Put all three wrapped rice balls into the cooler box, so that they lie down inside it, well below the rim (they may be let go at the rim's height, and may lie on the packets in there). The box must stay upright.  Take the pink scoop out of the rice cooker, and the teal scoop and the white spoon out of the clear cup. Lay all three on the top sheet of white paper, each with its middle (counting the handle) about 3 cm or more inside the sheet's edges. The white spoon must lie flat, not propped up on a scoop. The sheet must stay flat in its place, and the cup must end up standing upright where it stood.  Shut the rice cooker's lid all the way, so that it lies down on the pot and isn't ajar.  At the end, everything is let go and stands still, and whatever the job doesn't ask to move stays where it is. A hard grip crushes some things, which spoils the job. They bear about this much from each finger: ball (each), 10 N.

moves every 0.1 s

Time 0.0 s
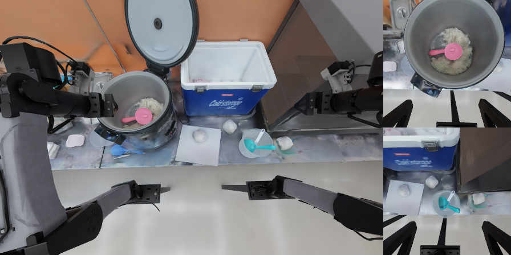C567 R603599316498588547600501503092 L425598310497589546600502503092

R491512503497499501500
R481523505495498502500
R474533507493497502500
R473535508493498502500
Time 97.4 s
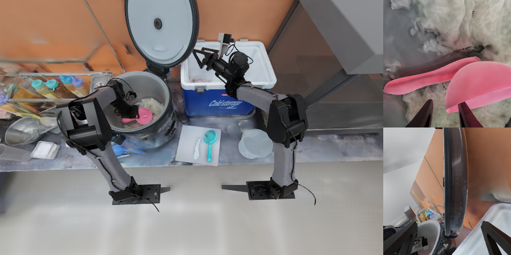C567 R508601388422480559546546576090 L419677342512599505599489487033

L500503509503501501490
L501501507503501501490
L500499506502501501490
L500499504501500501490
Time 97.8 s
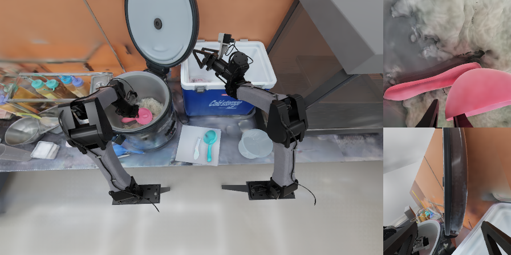C567 R508601388422480559546547576090 L419678344511599507599490486020

L499499501500500500490
L499499501500500500491
L498499501500499501493
L497499501500499501495
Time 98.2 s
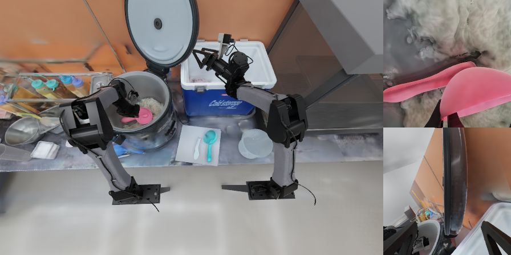C567 R508602388422480559546547576090 L420678344512599507598489485006

L497499500500499501495
L497499500500499501495
L497499500500499501495
L496499499500499501505
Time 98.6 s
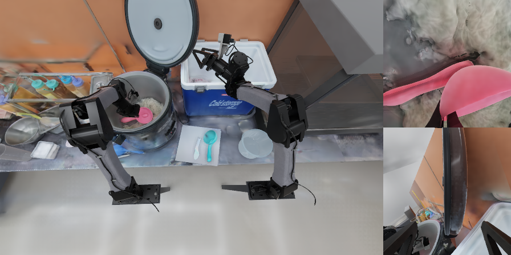C567 R508602388422480559546547576090 L421678344512599507598489485005

L496499499
L495483501
L494466502
L494450504501500501500
L494442500500501501500
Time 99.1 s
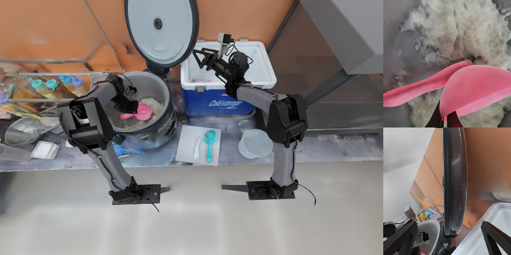C567 R508602388422480559546547576090 L420673347512599509598490485005

L498437495501506501500
L501431492503512501500
L502444490503510500500
L502459489502507500500
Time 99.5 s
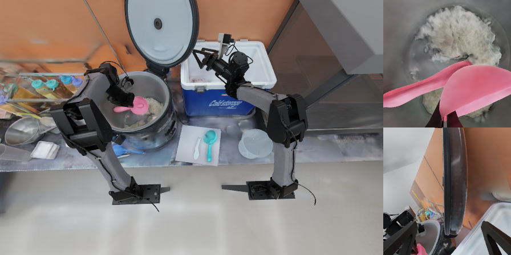C567 R508602388422480559546547576090 L419658350510599511597492478005

L503474488501504499500
L503482489500503498500
L503482492501503498500
L503482492
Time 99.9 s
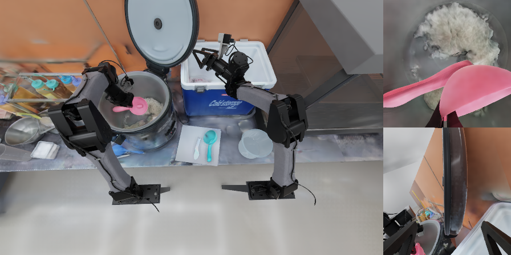C567 R508602388422480559546547576090 L419657348510599509597492476005

L503483494
L503486497
L503492499
L503500500
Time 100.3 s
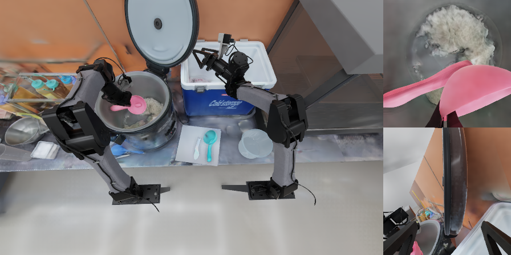C567 R508602388422480559546547576090 L419652347511599511597492475005

L503503501
L503503502
L502503502
L502503501
L502503501
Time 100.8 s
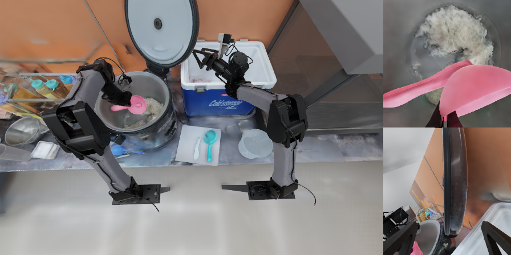C567 R508602388422480559546547576090 L419652347512599511596492475005

L501503501
L501503501
L500503501
L500503501
R497499502 L508490500501504501490
R494498505 L515477499503509502495
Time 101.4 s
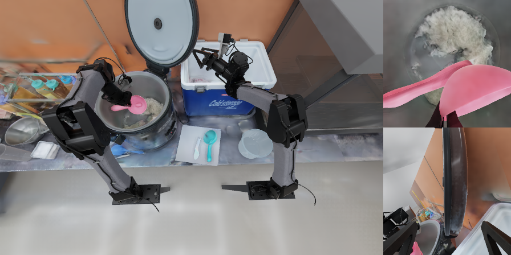C567 R508601389422480559546546576090 L419651347512599511596491474005

R492498507 L521465498505513503495
R491502508 L527455497506516503496
R490504507 L530448495508517504496
R488505506 L530446494508517504496
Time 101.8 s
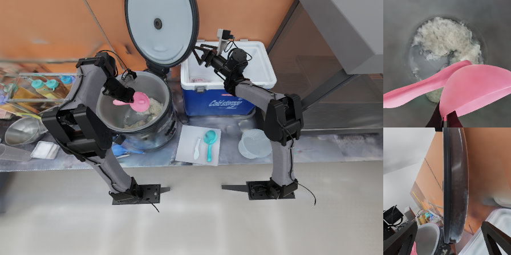C567 R506599391422478559545546577090 L427642347512598515591495460005

R490506504 L521461492505513503496
R490505505 L522466491504513503496
R490505506 L526469488504514503496
R490504508 L533464488505516503496
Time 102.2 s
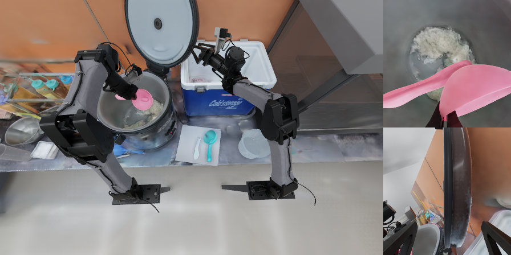C567 R504598393422478558545546577090 L434634346512598516585498448005

R489504507 L539460487507517504496
R489504507 L540460487508517504496
R489505506 L538466485507516504496
R490505506 L537472485507516504496
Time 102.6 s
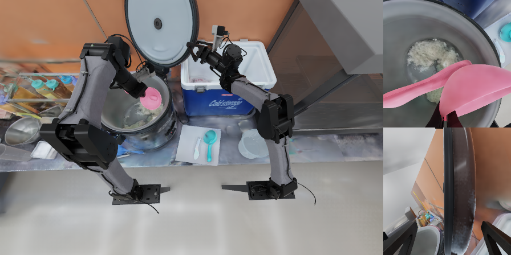C567 R501597394422478558544546577090 L448624343514597520574502433005

R490506506 L537476485507515505496
R490505506 L538478484507515505496
R490505506 L538483483506515506496
R490505506 L537489482505515506496
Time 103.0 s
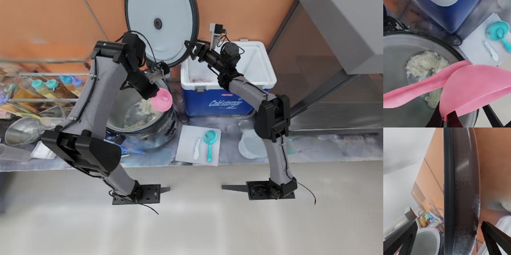C567 R499597396422478558544546577090 L462619340517596523561508421005

R490505506 L536493482504514507496
R492507505 L522496487503509506496
R492507504 L522499487503509506496
R492507504 L524502486504510506496
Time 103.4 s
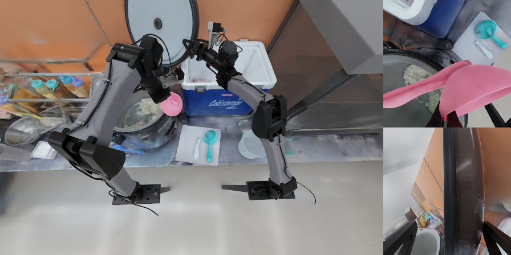C567 R497596397422479558544546577090 L472618336517596521551510415005

R491506505 L530504483505513507496
R492506504 L525500489505510505496
R493506504 L525502493507510504496
R493507504 L525507495507511504496
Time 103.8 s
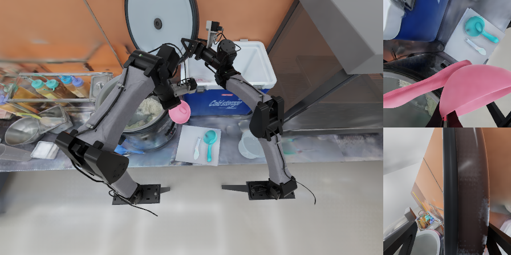C567 R496596398422479558544547577090 L482621329516597517539510408005

R492506504 L530513493507513505496
R493506503 L525508495507511504496
R492507503 L522513497506511503496
R492506504 L519520498505511504496
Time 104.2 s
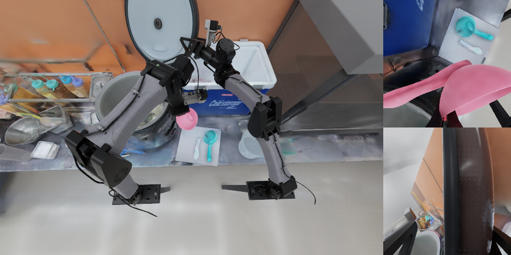C567 R494595399422479558544547577090 L491627325514598515525511404005

R492506504 L521529495504512505496
R493507503 L518521498504510504496
R495509502499502498492 L516526499503510503496
R496508502499502498492 L512533501502510503496
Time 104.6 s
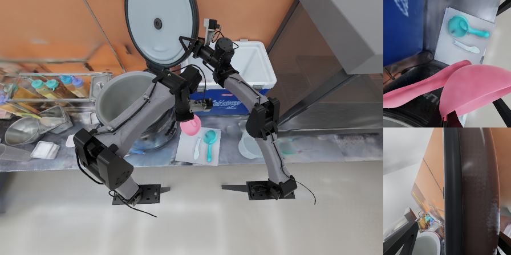C567 R493595399422479558544547576085 L496633321513598512514510402005

R496508502499502498490 L512545497500512504496
R496507502499501498494 L512536498501510504496
R497507501 L512538499500510503496
R498504500 L509542499499510502496
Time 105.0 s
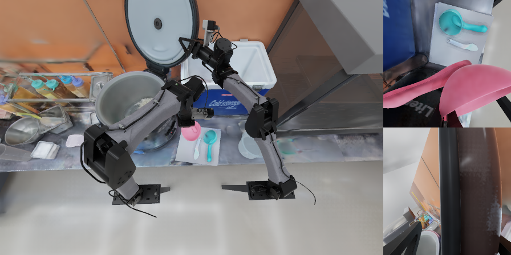C567 R492597400422480559545547576078 L498643319511599508504508400005

L506550497498511503496
L506542497498509503496
R500501500500500500492 L507541497498510502496
R500501500500500500492 L507542497498510501496
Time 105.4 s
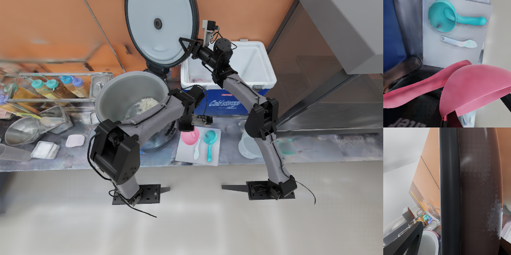C567 R492597400422480559546547576072 L497654317508600504496504400005

R500501500500500500484 L503550494496511501496
R500501500500500500484 L503542494496509501496
R500501500500500500484 L502542495496509501496
R499500498500499500484 L501543496496510501496
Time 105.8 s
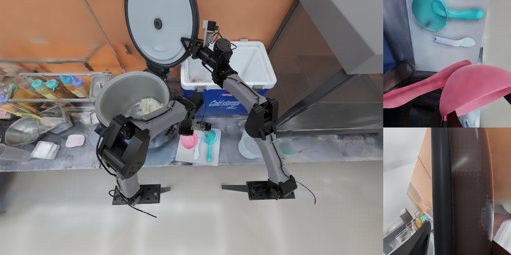C567 R493598401424481562549547574049 L497665316507600499487500401005

R498498497501498501484 L498551494495511501496
R496497494501497501484 L497542494496509502496
R495495493501496501484 L497542493496509502496
R495495493501496501492 L498542496496509501496
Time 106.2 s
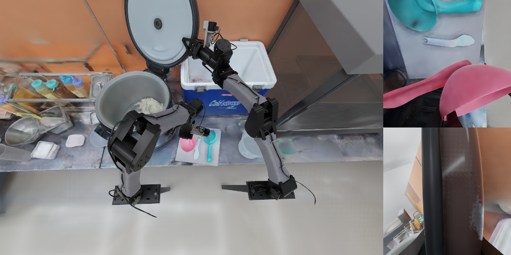C567 R494598402425482563550547573041 L497677314505600494478495402005

R495495493501496501492 L496551494495510502496
R495495493501496501492 L494543493495508502496
R495495493501496501490 L493540493496508502496
R495495493501496501490 L495535496497507501496
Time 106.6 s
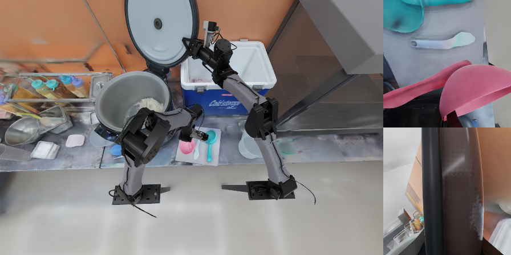C567 R494598402425481563550547573041 L497688314503599490470491405005

R495495493501496501490 L495536496497507501496
R495495493501496501490 L493536494496506502496
R495495493501496501490 L494530494496505501496
R495495493501496501490 L495525495497504501496
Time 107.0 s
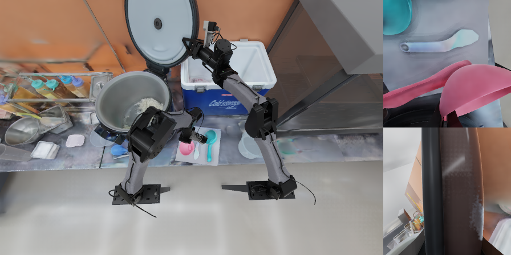C567 R494598402425481563550547573041 L496695313502599487465489407005

R495495493501496501490 L495522496498502501496
R495495493501496501490 L495520496
R495495493501496501490 L495520495
R495495493501496501490 L495520494
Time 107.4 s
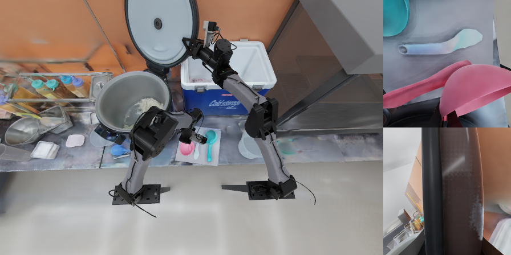C567 R494598402425481563550547573041 L497698314502599488464490407005

R495495493501496501490 L494521493497501502496
R495495493501496501490 L493520493497501502496
R495495493501496501490 L493516493497501502496
R495495493501496501490 L494512494
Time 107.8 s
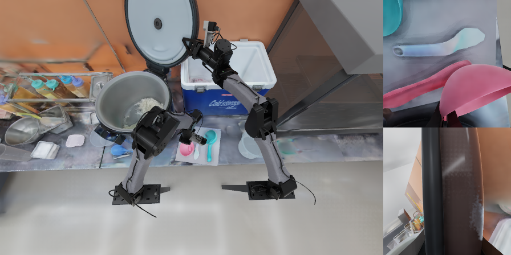C567 R494598402425481563550547573041 L496701313502599487463489408005

R495495493501496501490 L494511494
R495495493501496501490 L494511494
R495495493501496501490 L494511494
R495495493501496501490 L494509494
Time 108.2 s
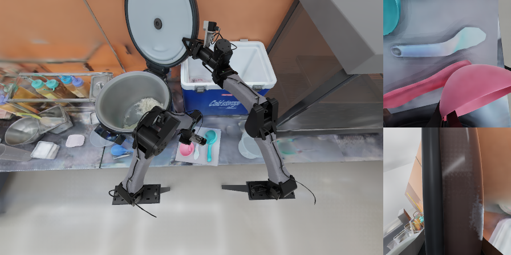C567 R494598402425481563550547573041 L496702313501599487463488408005

R495495493501496501490 L495506494498500501530
R495495493501496501490 L497503496499500501530
R495495493501496501490 L499501498500500500520
R495495493501496501490
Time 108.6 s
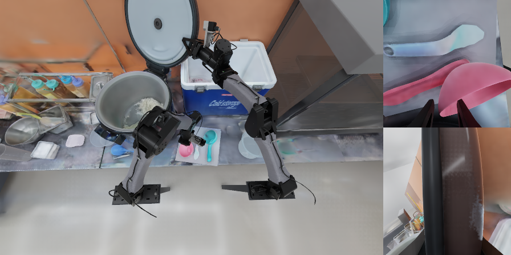C567 R494598402425481563550547573041 L495704312501599486463487408033

R495495493501496501490
R495495493501496501490
R495495493501496501490
R495495493501496501490
R495495493501496501490
R495495493501496501490
R495495493501496501490
R495495493501496501490
R495495493501496501490
R495495493501496501490
R495495493501496501490
R495495493501496501490
R495495493501496501490
R495495493501496501490
R495495493501496501490
R494494492502496500490 L500485499
R493493490504496499490 L500470499500498499500
R492492488504496499490 L499457498
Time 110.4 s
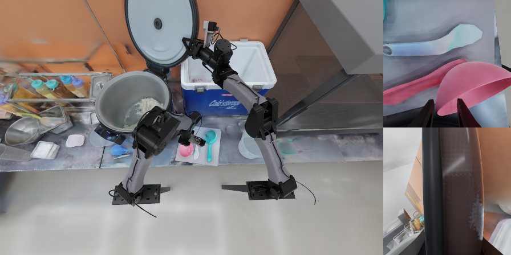C567 R494598402425481563550547573041 L495703312501599486463487408033

R490490484507496497490 L494450489501493497500
R488488480509496496490 L487452478501489495500
R487488480507496495490 L485467476500489496500
R484486476510496493490 L485480474500487495518
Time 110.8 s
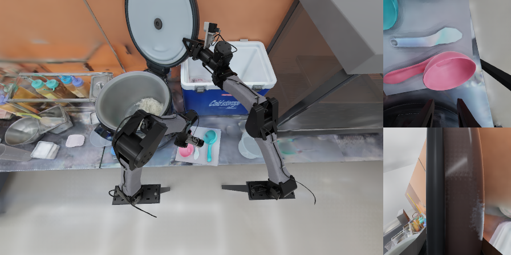C567 R494598401425478562550543575040 L491690305506599487468490406037

R481485473512496491490 L485488474502485493518
R480484470514496490490 L484490473503484493509
R477484466516496488490 L488487477505483490529
R476484464518496487490 L492486482508482488528
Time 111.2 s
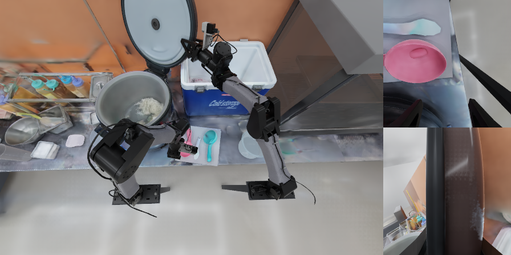C567 R493596397424476560551535578040 L484689293509599486479488403064

R476486465517496487490 L493487483508483489514
R475488464517496487490 L492489482508483489513
R474490462518496486490 L493490482508483488513
R474491463517496486490 L493492483507484489507
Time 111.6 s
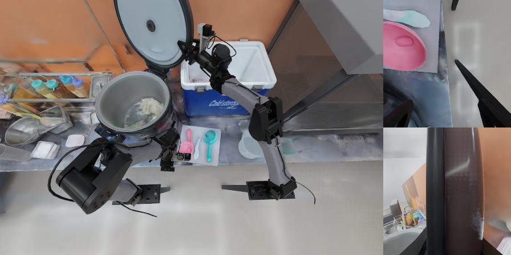C567 R489593390422473556553517583040 L476687280519598493495494400090

R474493462518496486490 L493494483506483488500
R473495461518497485490 L493497483506482488500
R474497463517497486490 L493498484506483488500
R472500460519497485490 L500496495505487491500
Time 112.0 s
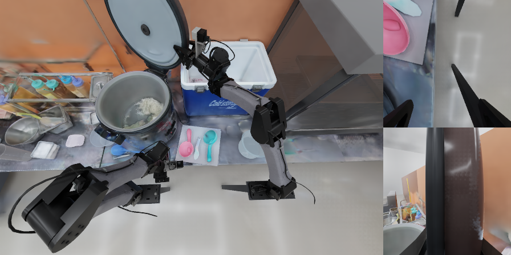C567 R485592383419471551554499584040 L470688270527596499508497400090

R471502459520498484490 L507494507505492493500
R470505456522498483490 L508495511503495495500
R469508456522498482490 L507496509503497496500
R470512458521499483490 L506496508503497497500
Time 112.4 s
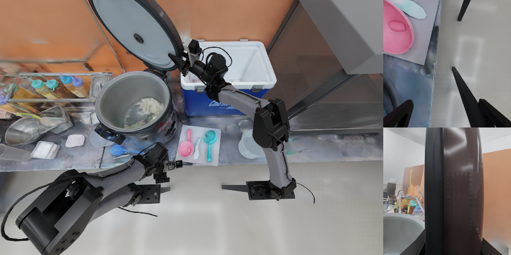C567 R480593372414470542550473583039 L471687270529596502512498401090

R472515461520500484490 L505496507502497497500
R473517464519502485490 L504497506502498497500
R475519467518503486490 L504497505502499498500
R476521469517503486490 L503497504
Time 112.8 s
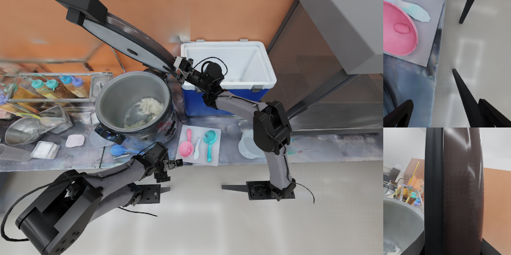C567 R474597361410472533543446573039 L472687272531595503514499401090

R476523472516504486490 L502498503
R478524475515504487490 L501499501
R479525477514505487490
R481526480513506488490
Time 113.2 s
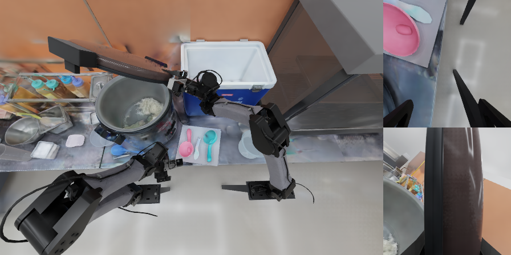C567 R469605351406476524534424556038 L472686272531595504515499401090

R482526483512506489490
R484526487511507490490
R485525489510507491490
R486523492509507492490
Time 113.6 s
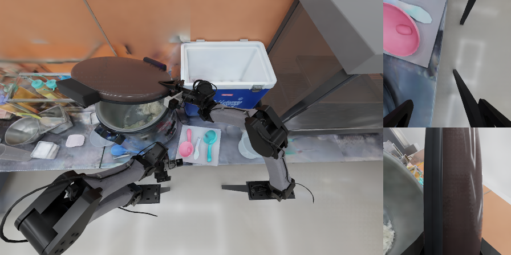C567 R466615344404483520524410537038 L472686272531595504515499401090

R487522494508507493490
R488519496507506494490
R490517498505506495490
R491514500503506497490
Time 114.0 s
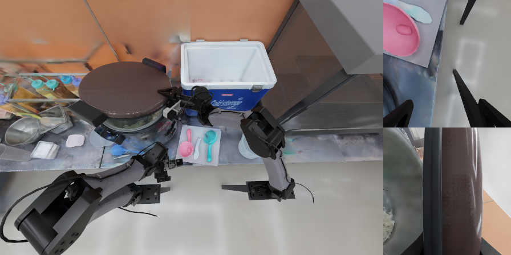C567 R464623341402488518516404522038 L472686272531595504515499401090

R491511502502506498490
R492507503500506499490
R492504504498506500490
R493500505496506501490
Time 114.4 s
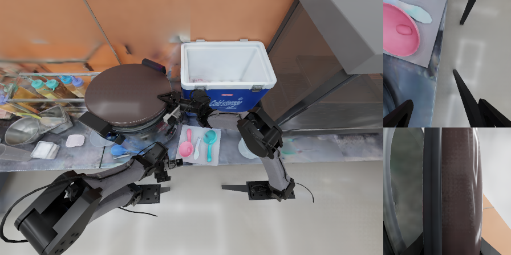C567 R464630339402492516509401508038 L472686272531595504515499401090

R493497505494506502490
R494493506492506503490
R494490506491506504490
R495489506490506505490
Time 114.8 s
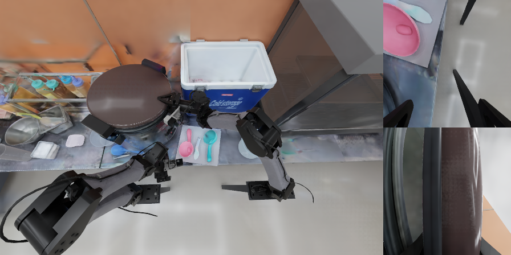C567 R463631339402494516507400505038 L472686272531595504515499401090

R496490505490506505490
R498489505490506505514
R499490504490506505512
R503492501490506504509
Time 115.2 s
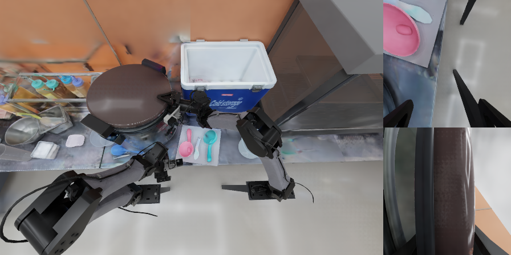C567 R464630339402491516510401506049 L472686272531595504515499401090

R506498499490506502500
R510500497490505502500
R514501495490504501500
R517502494491502500500
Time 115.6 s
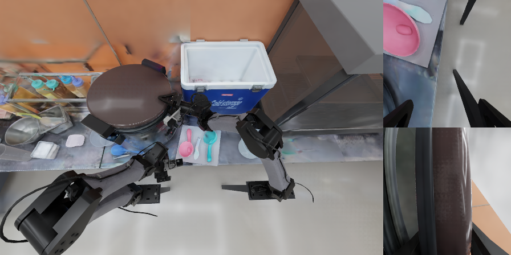C567 R465630338403489521512401506049 L472686272531595504515499401090

R500500500500500500500
R500500500
R494497505
R494497505
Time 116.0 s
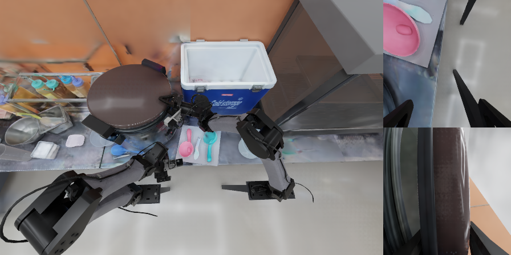C567 R465630338403490521512401505049 L472686272531595504515499401090

R495495505
R495494504
R496493504
R497491504
R500492502
R503492501
R506492500
R509492498
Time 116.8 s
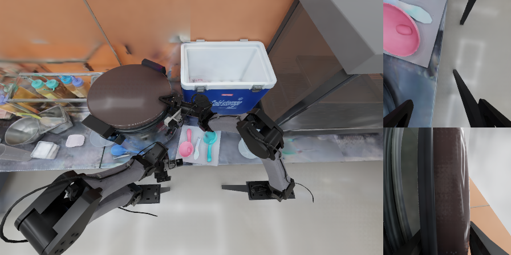C567 R465630338403490520511401505049 L472686272531595504515499401090

R512493497
R515493496
R517492496
R518492496497500501500
